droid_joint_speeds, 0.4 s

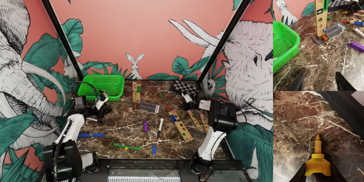R joints -12 114 63 -8 -20 -29, 450 -348 21, 55 22 -81, 37 -93 0, 39. L joints 13 71 45 -26 49 45, 315 243 181, 55 -65 -52, -77 -64 -1, 55. Camera -122 54 879, 64 0 -77, 1 -100 1

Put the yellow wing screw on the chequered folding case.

[0.00, -0.01, 0.00, 0.00, 0.00, 0.00, 1.00, 0.00, 0.00, 0.00, 0.00, 0.00, 0.00, 0.40]
